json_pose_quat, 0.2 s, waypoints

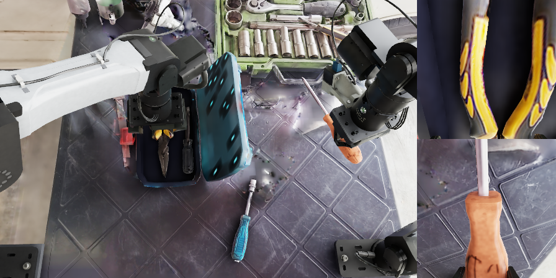R 213 -295 131, -6 -2 -100, 35 -94 0, 29. L 271 67 40, -4 5 -100, 9 -100 -5, 66. Camera -2 0 704, 35 -6 -94, -2 -100 5
{"right": {"position": [0.213, -0.295, 0.131], "rotation": [0.006, 0.983, 0.178, -0.034], "gripper": 0.029}, "left": {"position": [0.271, 0.067, 0.040], "rotation": [0.024, -0.999, -0.043, 0.021], "gripper": 0.066}}

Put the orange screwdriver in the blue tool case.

{"right": {"position": [0.220, -0.230, 0.181], "rotation": [-0.019, 0.985, 0.171, 0.013], "gripper": 0.000}, "left": {"position": [0.280, 0.074, 0.079], "rotation": [0.002, -0.999, -0.039, 0.004]}}
